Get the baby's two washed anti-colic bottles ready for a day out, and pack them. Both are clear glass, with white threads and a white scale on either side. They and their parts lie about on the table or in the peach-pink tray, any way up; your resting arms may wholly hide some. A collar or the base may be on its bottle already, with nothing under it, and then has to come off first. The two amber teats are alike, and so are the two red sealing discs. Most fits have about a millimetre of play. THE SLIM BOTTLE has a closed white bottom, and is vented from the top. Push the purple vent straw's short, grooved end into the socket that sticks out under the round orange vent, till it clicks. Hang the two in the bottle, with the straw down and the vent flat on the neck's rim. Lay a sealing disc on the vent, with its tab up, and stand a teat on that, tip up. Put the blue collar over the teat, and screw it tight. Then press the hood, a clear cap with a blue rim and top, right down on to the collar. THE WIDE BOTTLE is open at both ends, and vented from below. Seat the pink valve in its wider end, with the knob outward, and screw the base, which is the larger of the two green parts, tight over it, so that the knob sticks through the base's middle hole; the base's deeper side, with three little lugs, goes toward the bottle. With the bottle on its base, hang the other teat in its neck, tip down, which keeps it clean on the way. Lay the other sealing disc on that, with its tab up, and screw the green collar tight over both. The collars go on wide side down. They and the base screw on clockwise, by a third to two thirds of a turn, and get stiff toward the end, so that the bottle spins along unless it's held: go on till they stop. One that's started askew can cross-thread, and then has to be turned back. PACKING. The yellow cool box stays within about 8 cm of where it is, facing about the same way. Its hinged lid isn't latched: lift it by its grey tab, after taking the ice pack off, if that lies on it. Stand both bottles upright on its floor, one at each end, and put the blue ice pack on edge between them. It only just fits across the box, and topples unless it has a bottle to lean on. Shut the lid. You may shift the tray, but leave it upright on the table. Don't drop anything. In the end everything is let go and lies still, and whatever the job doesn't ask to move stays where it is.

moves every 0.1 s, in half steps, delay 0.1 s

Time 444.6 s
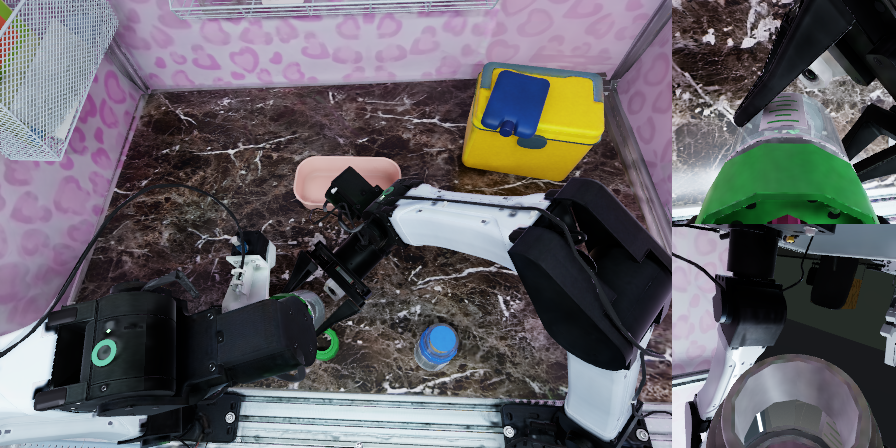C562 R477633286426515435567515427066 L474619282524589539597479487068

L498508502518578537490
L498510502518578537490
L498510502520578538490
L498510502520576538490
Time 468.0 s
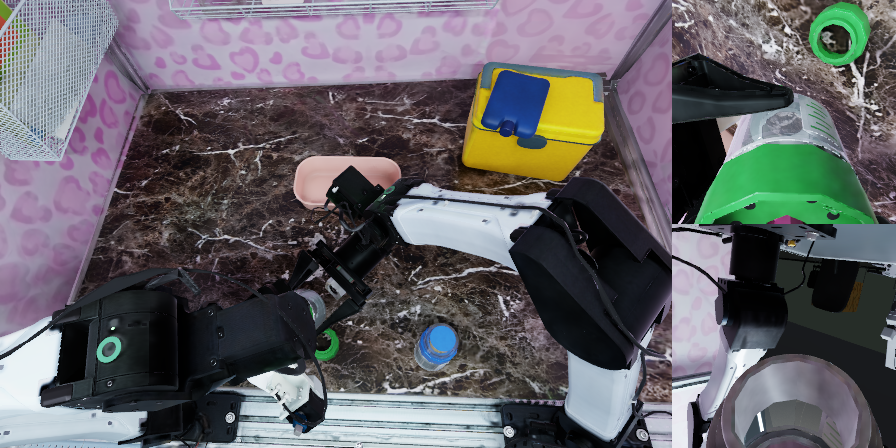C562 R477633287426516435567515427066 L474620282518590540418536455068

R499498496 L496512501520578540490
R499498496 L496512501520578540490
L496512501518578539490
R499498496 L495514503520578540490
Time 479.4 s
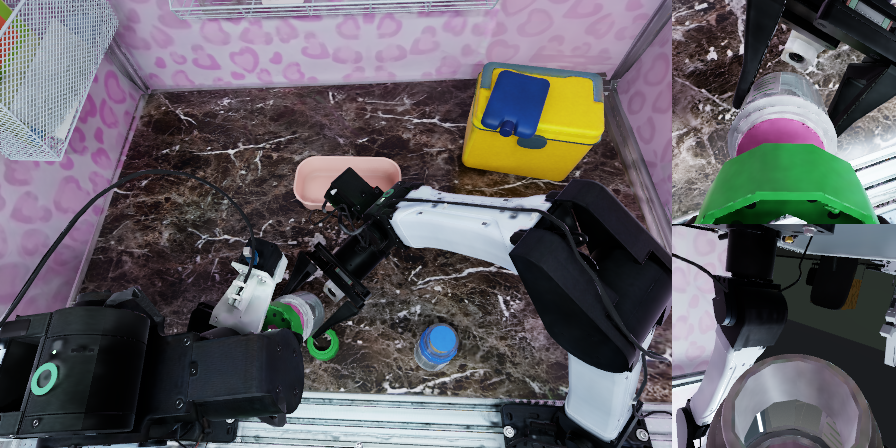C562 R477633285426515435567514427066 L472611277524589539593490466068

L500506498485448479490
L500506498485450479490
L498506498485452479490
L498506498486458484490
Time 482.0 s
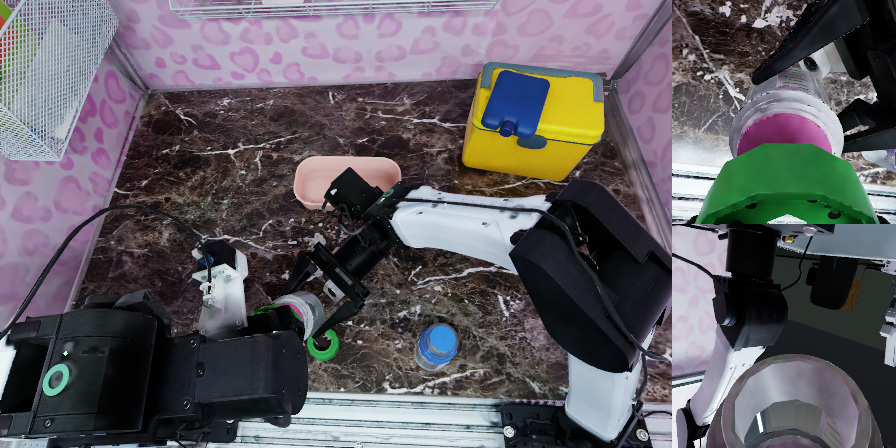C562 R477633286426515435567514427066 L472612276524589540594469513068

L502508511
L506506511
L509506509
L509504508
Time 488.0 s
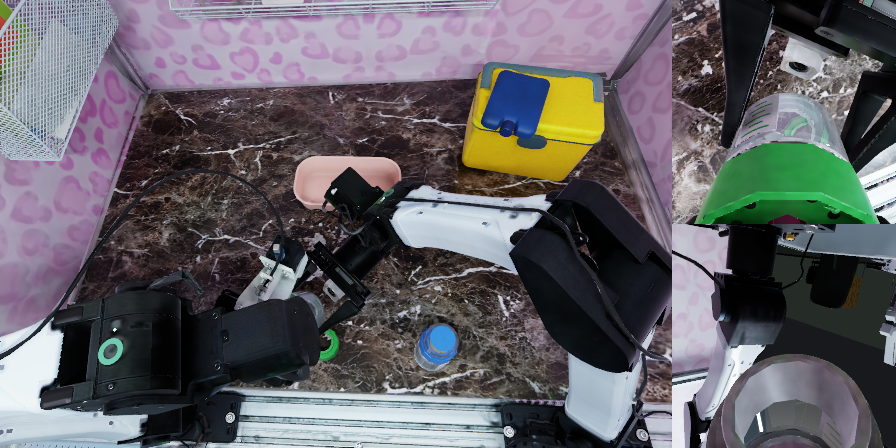C562 R477633286426515434567515427066 L474619282522590537587499451068

R501504504 L498506502521580536490
R501504504 L498508502519580535490
R501504504 L498508502519578535490
R500504502 L496508499519578535490
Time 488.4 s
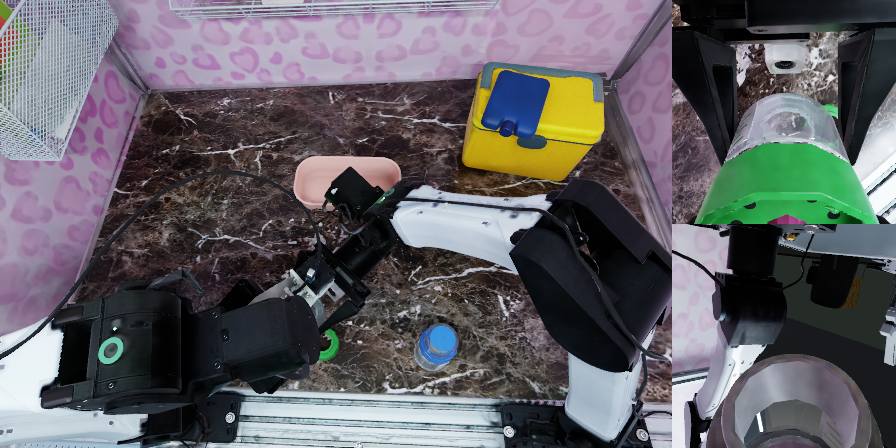C562 R477633286426515435567515427066 L474619282521591536562516423068

L496510499519580535490
L496510499519580535490
L496510499519580535490
L496510499519580535490
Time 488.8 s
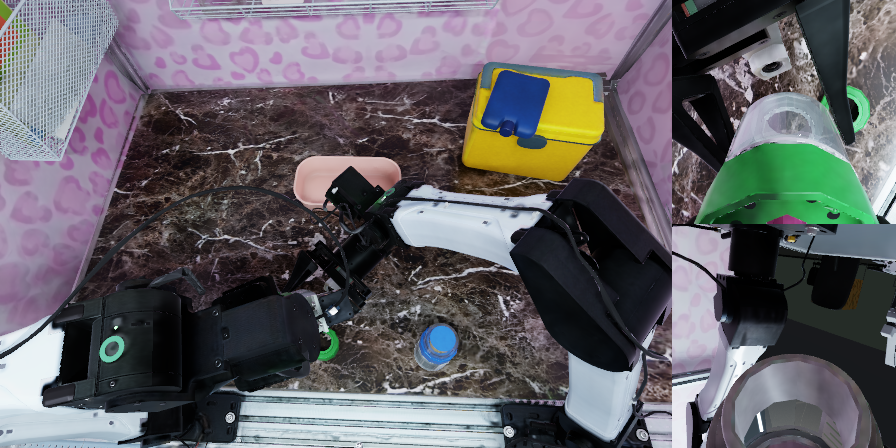C562 R477633286426515435567515427066 L474619282520591536525531408068

L496510499519578535490
L496510499519578535490
L496510499519578535490
L496510499519580535490
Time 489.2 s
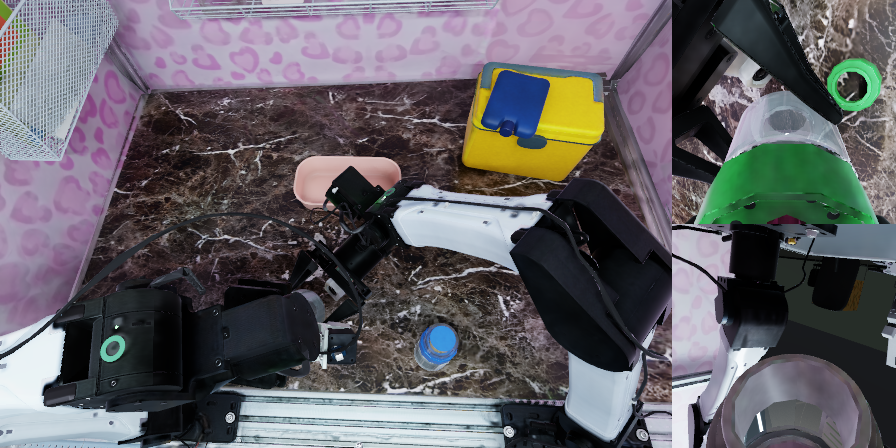C562 R477633286425516435567514427066 L474620282518591537485540409068

L496510499519580535490
L496510499519580535490
L498510502517578535490
L498510502517578535490
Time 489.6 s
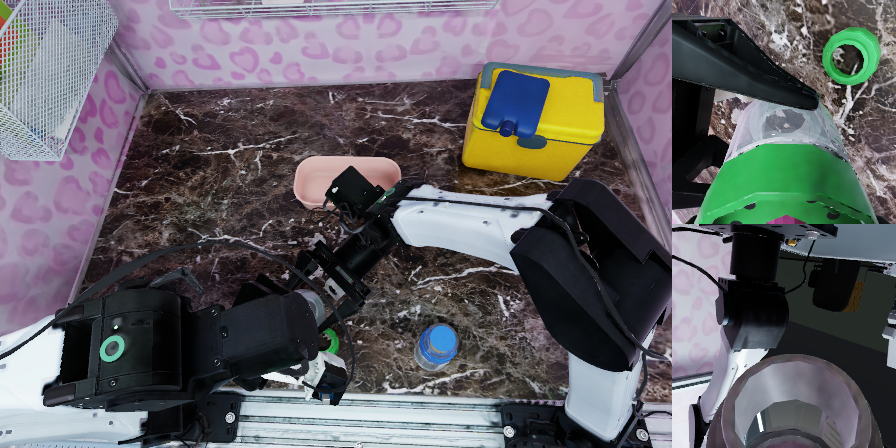C562 R477633286425516435567514427066 L474620282517591538446541426068

L498512502519578535490
R501498496 L498512500519580535490
R501498496 L498512502519578535490
R501498496 L498512502518578537490
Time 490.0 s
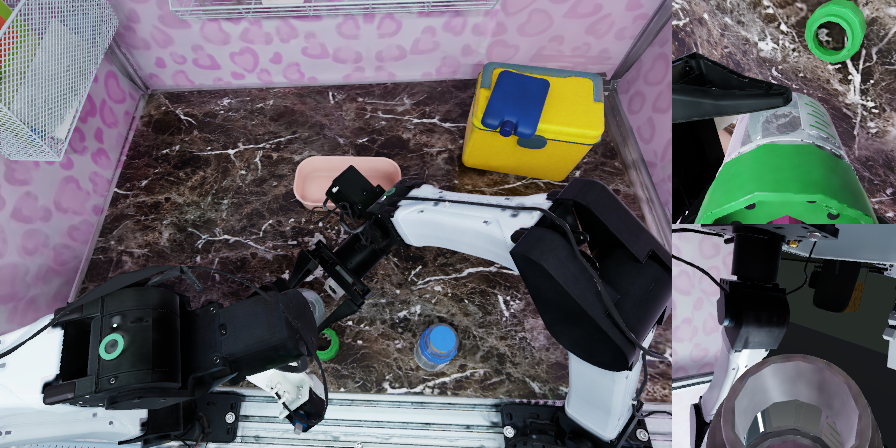C562 R477633287425516436566515427066 L474620282517591539418535455068

R501498496 L498512502518578537490
R501498496 L498512502518578537490
R501498496 L500512502518578537490
R501498496 L499514504518578537490
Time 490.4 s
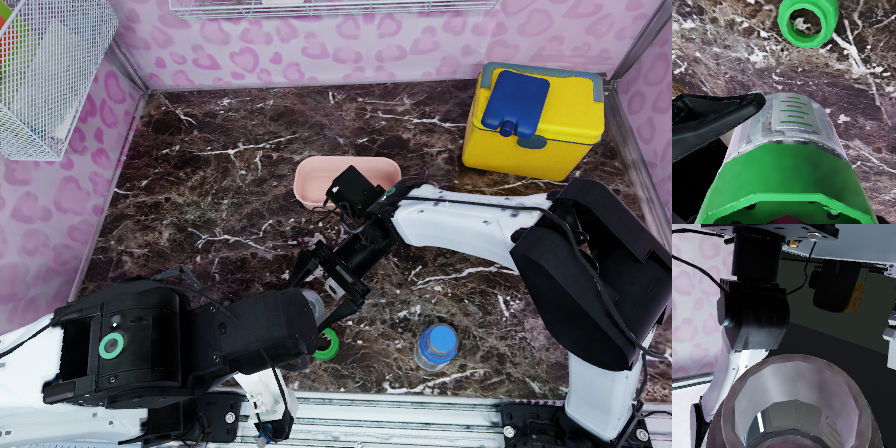C562 R477634287425516436566515427066 L474620282517590540403522491068

R501498496 L500512502514558527490
R501496496 L498512502509536518490
R501496496 L498512502506518511490
R501496496 L498512502503510507490
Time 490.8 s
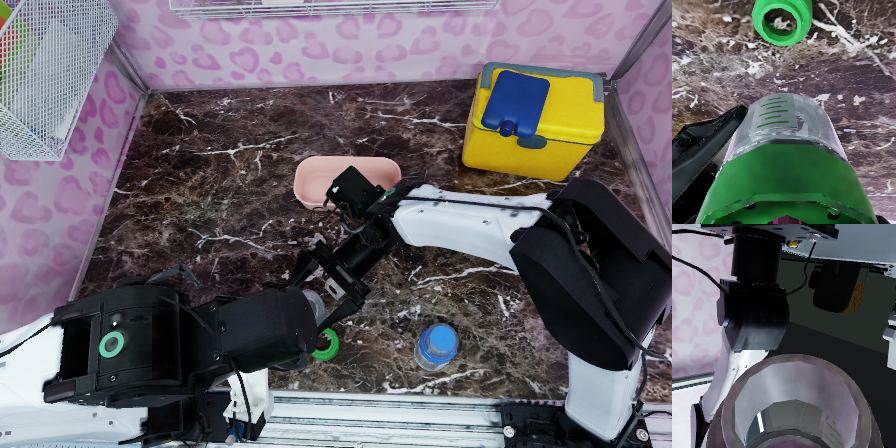C562 R477634287425516436566515427066 L474620282517590541402510518068

R501496496 L497512504503506505490
R501496496 L497512504
R501496496 L497512504
R500496498 L497512504
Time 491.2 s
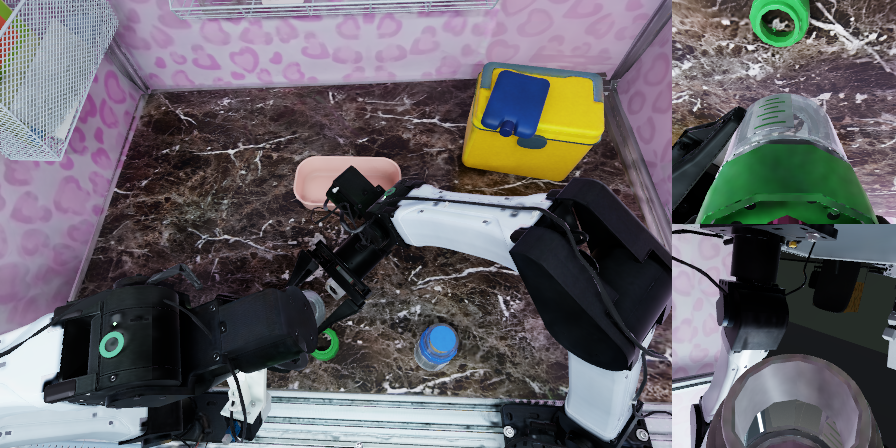C562 R477634287425516436566514427066 L474620282517590541403509521068

R500496498 L496506501
R500496498 L494502499
R498496498 L494502499
R498496498 L492496497
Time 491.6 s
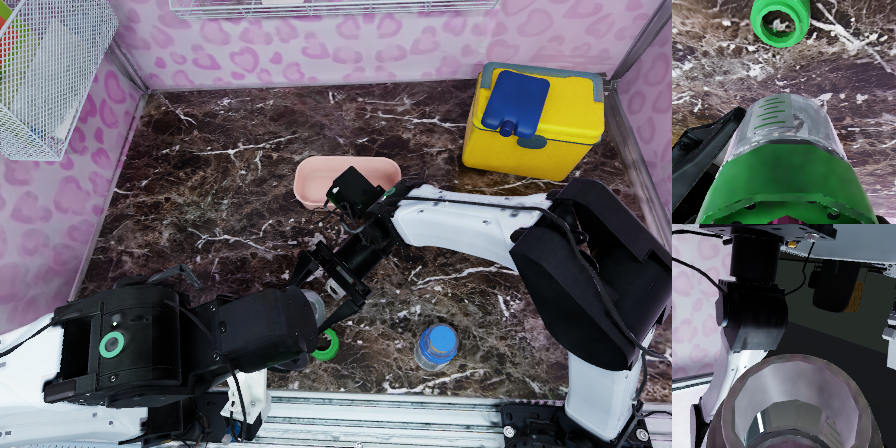C562 R477634286425516435567514427066 L474620282518590540403509521068

R498496498 L491490494
L491488494
L490486496
R501502506 L488484496
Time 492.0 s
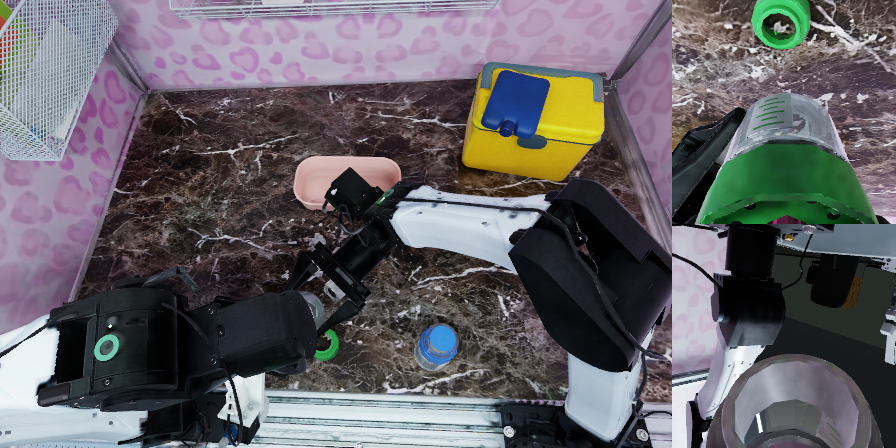C562 R477633285426514434567514427066 L474619281518590540403509523068

R501504506 L488484496
R501506508 L487482494
R500508510505502495490 L487480494
R500510510507504495490 L487480494
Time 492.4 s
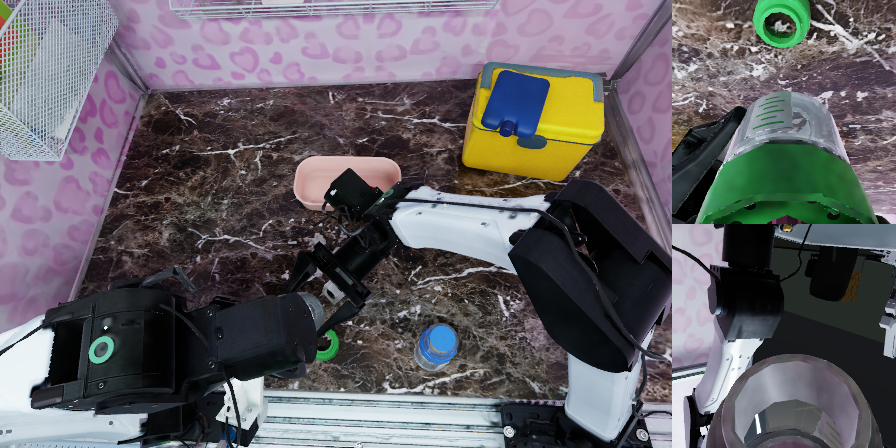C562 R477632285426512433568514428066 L474618280518590540403509523068

R500512510507504495490 L486480496
R501516508507504495490 L489484494
R501516506505502495490 L488486496
R503512507503502494490 L493490495
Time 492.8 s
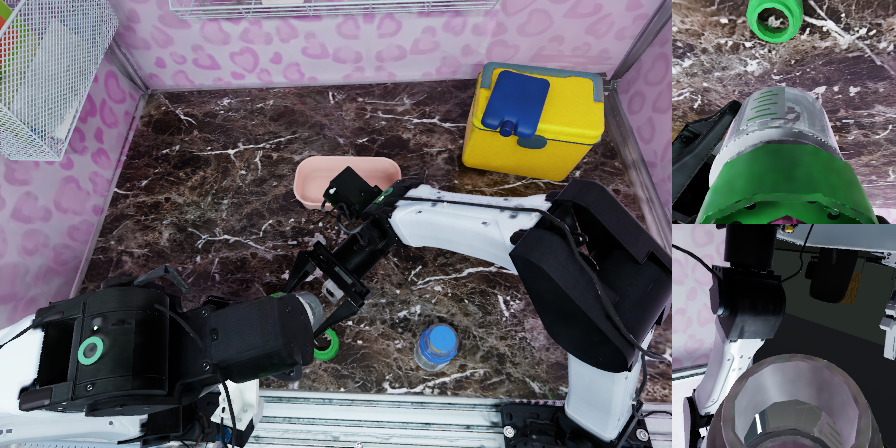C562 R477632285426513434568514428066 L473616281516589542403507522068

R501510504 L495492493
R502506502 L495492493
L495492493
L497492493
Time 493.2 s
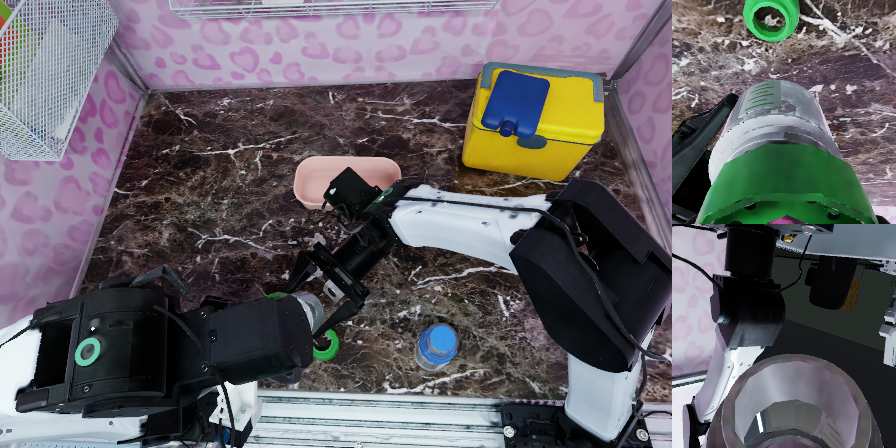C562 R477633285426516434568514428066 L472616280515589542403506522068

L499494496
L498496498
hold
hold
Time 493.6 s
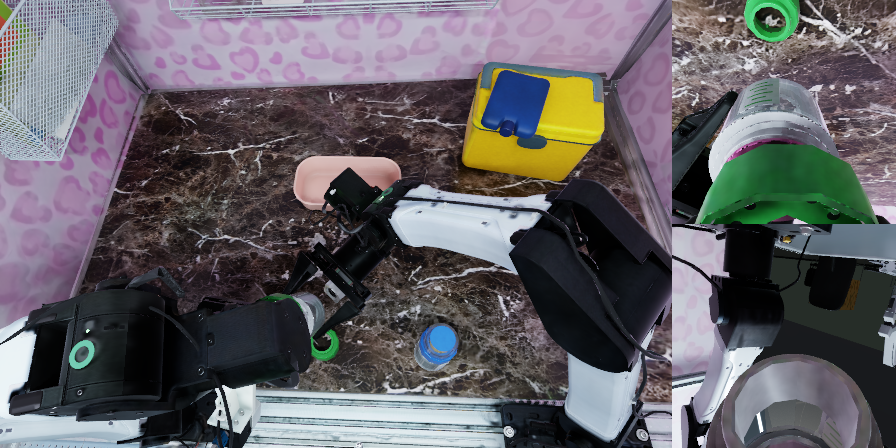C562 R477633285426516434568514428066 L472615280515589542402507521068

hold
hold
hold
hold
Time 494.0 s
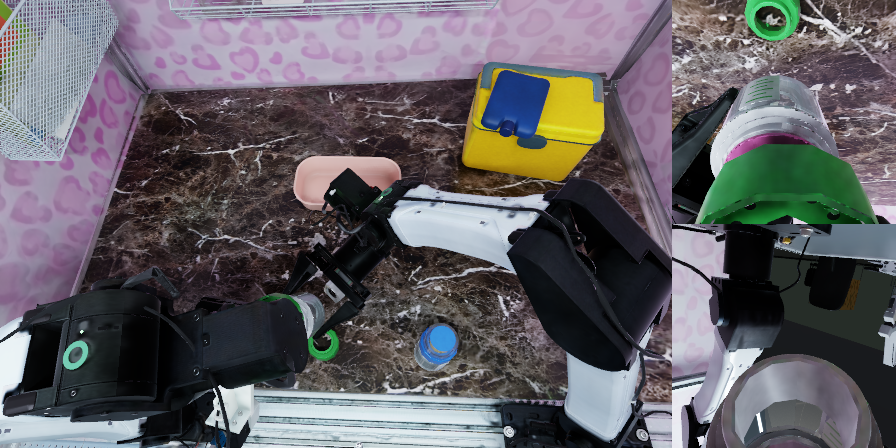C562 R477633285426516434568514428066 L472615280516589542403507521068

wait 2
L496480489498496498490
L491458480497492495490
L489450478495482493490
L485458481493474493490
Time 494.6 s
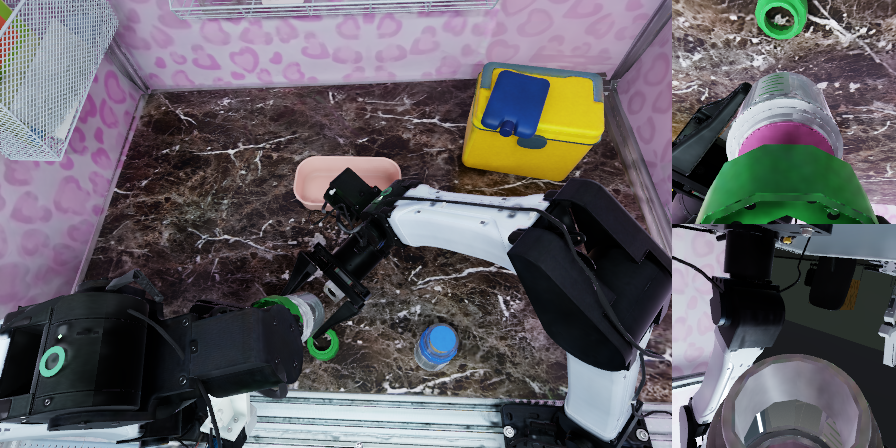C562 R477633285426516434568514428066 L472611278519589542403511520068

L483484491491462494490
L485498495489456492490
L490504500490452488490
L496504501488450484490
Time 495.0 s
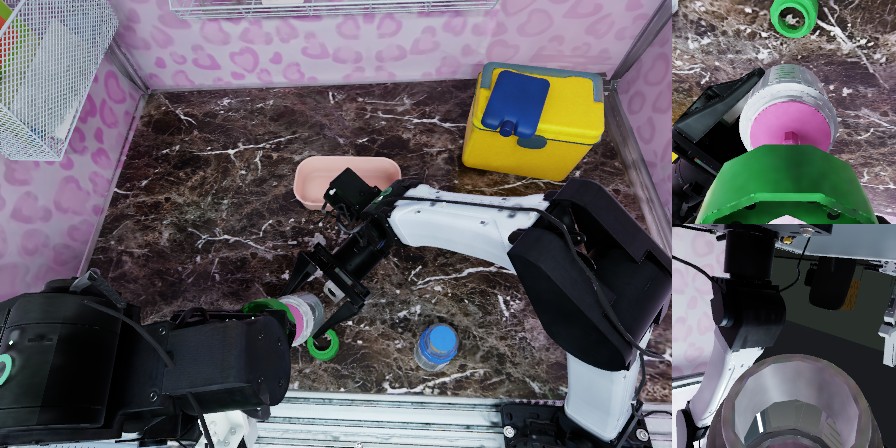C562 R477633285426516434568514428066 L471606276518590540402518504068

L500504502489448480490
L502504502489446480490
L502506502489446480490
L502506502489446480490
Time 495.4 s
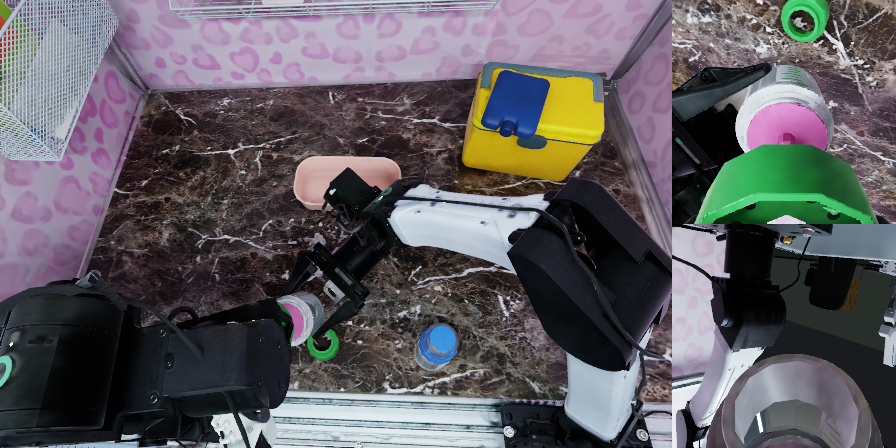C562 R477633285426516434568514428066 L470606275517590539406527480068

L502508502489448480490
L504508503489448480490
L504510503489448480490
L504510503489446480490
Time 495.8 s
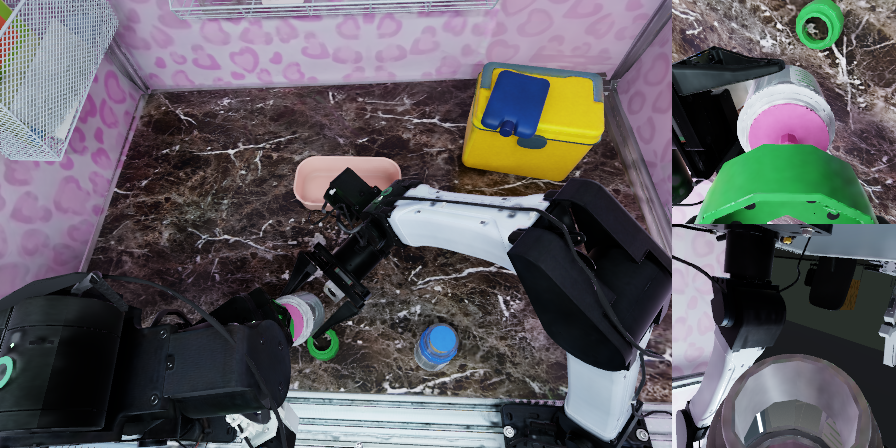C562 R477633285426516434568514428066 L471606275517591539417535456068

L504510503489446480490
L504512503489446480490
L504512503489446480490
L506514503489446480490
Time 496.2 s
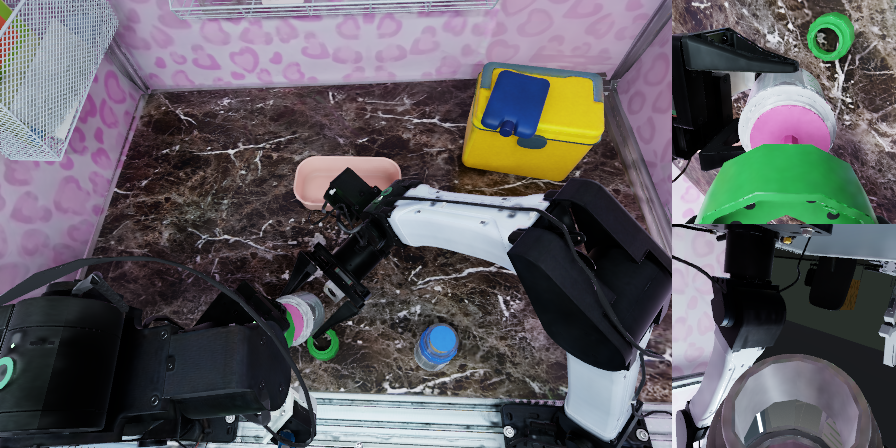C562 R477633285426516434568514428066 L471606275518591538435540435068

L506514503489446480490
L505514505489448480490
L505514505489448480490
L508514503489448480490
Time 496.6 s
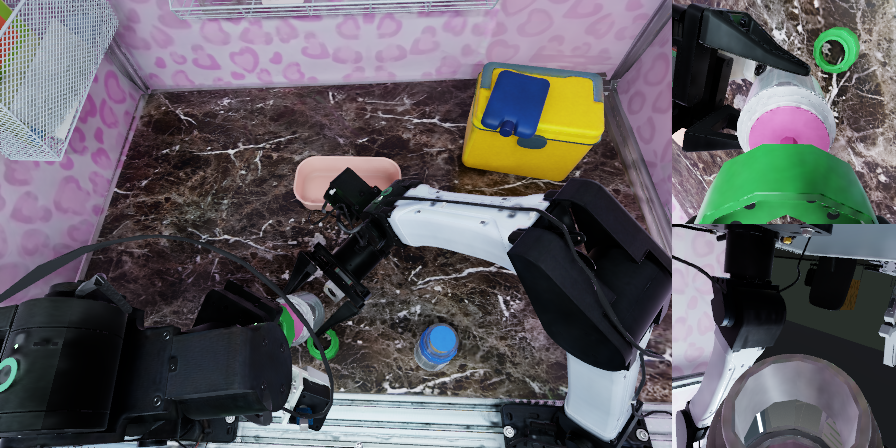C562 R477633285426516434568514428066 L471607275518591537457541419068

L508514503489446478490
L510514504489446478490
L510514504489446478490
L510512504490446476490
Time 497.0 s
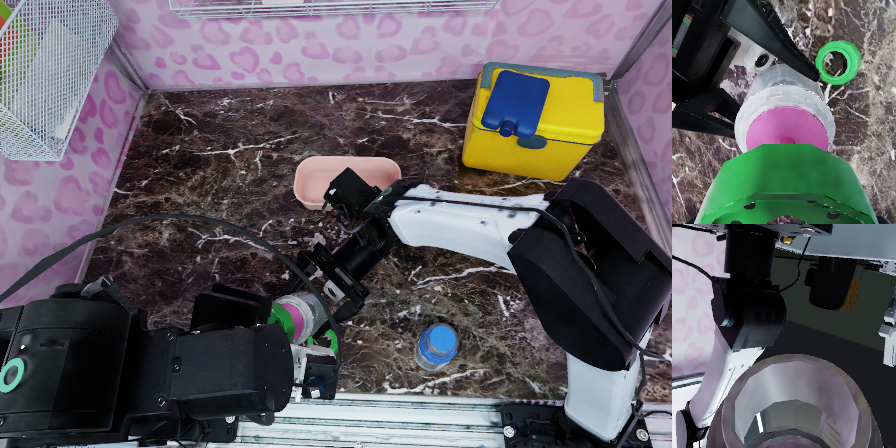C562 R477633285426516434568514428066 L471607276518591536483539410068

L510512504493460483490
L510510504496474489490
L510508504499486496490
L508508503500492498490
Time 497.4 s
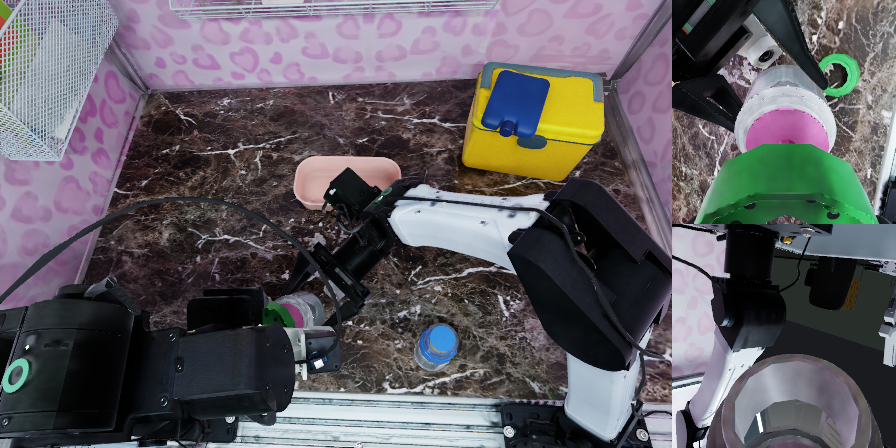C562 R477633285426516434568514428066 L471608276519591536502536407068

L508508503
L508508503
L508508503
L506506503
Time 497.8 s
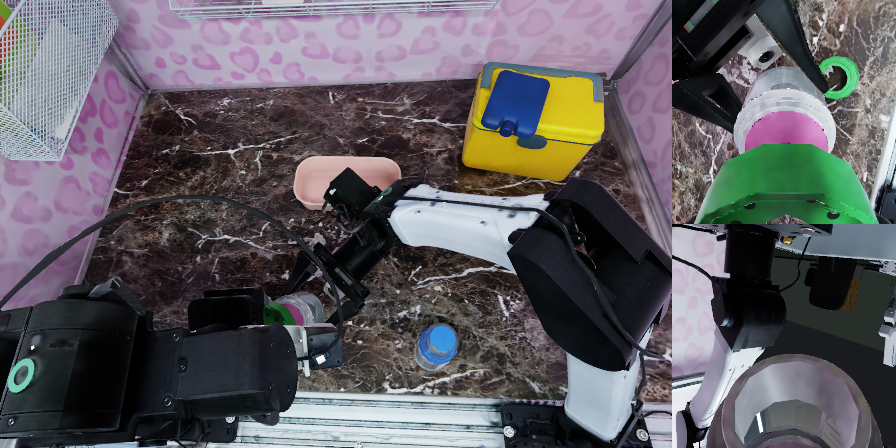C562 R477633285426516434568514428066 L471608276519591536505536407068

L504502503
hold
hold
hold
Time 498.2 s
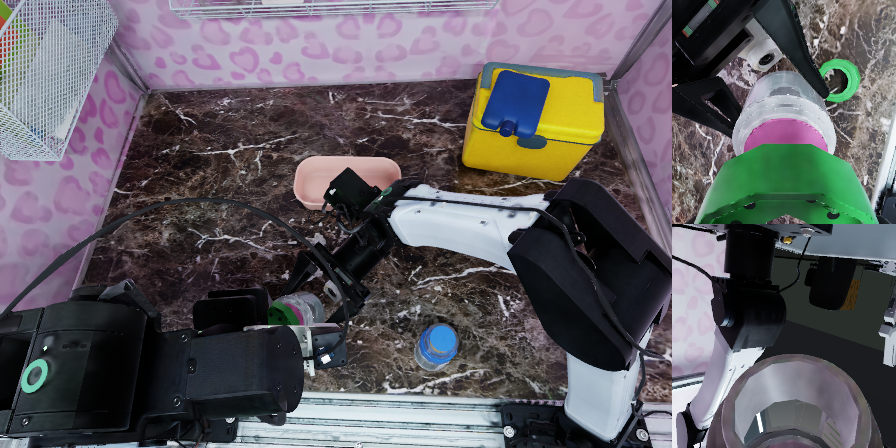C562 R477633285426516434568514428066 L472609276519591537505536407068

L498502502497486493490
L500502500494472487490
L500502500491462482490
L500500500489454478490
